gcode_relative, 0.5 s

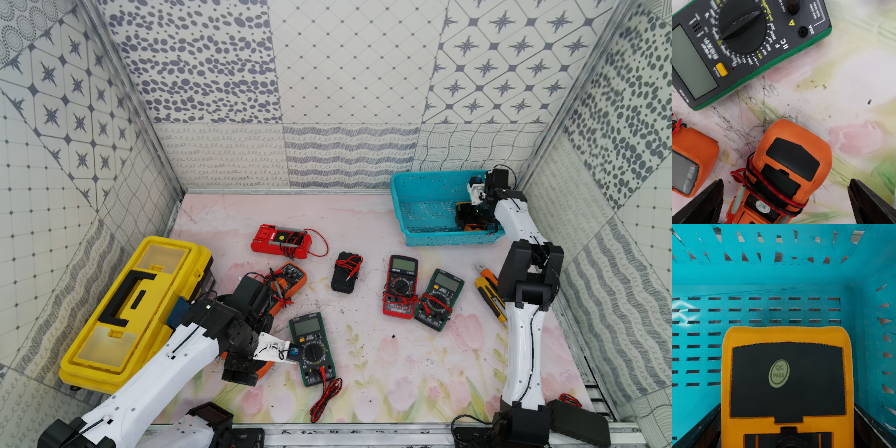R 620 -387 20, 48 0 -87, 4 -100 2, 82. L 166 222 98, 12 -11 -99, -98 18 -13, 92. Camera -104 56 889, 63 -1 -78, -1 -100 1

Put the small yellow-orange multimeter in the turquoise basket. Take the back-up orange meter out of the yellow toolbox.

T1 G91 G1 X-2.5 Y-0.4 Z38.4 A-0.7 B-0.9 C-0.3 S81.6
T2 G91 G1 X-1.0 Y-20.1 Z-1.5 A-2.1 B1.5 C19.7 S92.6
